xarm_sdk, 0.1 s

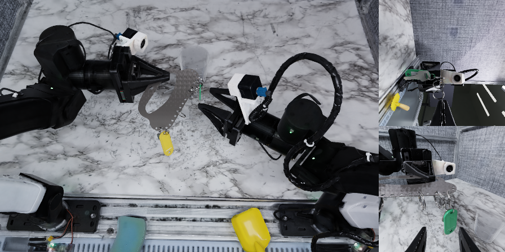R 196 -40 198, 53 85 -2, 85 -53 0, 40. L 222 53 239, 0 -100 -1, 2 -1 100, 2. Camera -136 -7 707, 47 1 -88, 2 -100 -1
right.set_servo_cartesian([195.8, -40.0, 197.7, 177.2, -88.9, 61.0])
right.set_gripper_position(365)
left.set_servo_cartesian([222.1, 53.5, 239.0, 90.4, 1.1, -0.2])
left.set_gripper_position(15)

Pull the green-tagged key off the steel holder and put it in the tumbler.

right.set_servo_cartesian([211.5, -33.6, 190.7, 204.5, -88.7, 18.8])
right.set_gripper_position(358)
left.set_servo_cartesian([222.2, 53.5, 238.9, 90.4, 1.1, -0.2])
left.set_gripper_position(0)
